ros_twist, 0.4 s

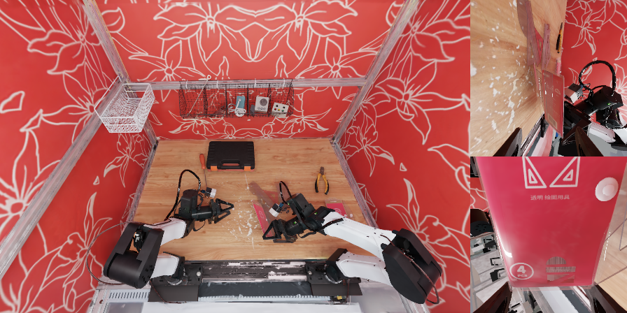R 110 -73 90, -21 76 -61, 8 -61 -79, 80. L 225 98 109, 25 -92 -30, 9 -29 95, 55. Camera -131 61 897, 64 1 -77, -1 -100 -2

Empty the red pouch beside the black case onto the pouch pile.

right_twist: {linear: {x: 0.023, y: -0.003, z: 0.020}, angular: {x: -0.01, y: 0.11, z: -0.24}}
right_gripper: {position: 0.077}
left_twist: {linear: {x: 0.000, y: 0.000, z: 0.001}, angular: {x: 0.00, y: -0.01, z: 0.00}}
left_gripper: {position: 0.055}
